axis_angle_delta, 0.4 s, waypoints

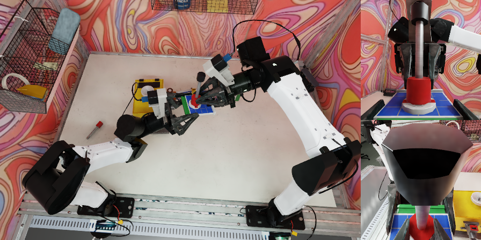R 266 -4 346, -27 93 -25, 96 25 -14, 25. L 256 15 317, 29 -88 38, -96 -25 15, 78. Camera -87 24 853, 48 3 -88, 6 -100 0

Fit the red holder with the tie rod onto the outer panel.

right position: 0.3 0.0 -1.2; rotation: -0.78 0.53 -0.32 2.8; gripper: 0.0
left position: -0.1 0.0 -0.2; rotation: 0.67 0.64 -0.38 0.3; gripper: 3.6
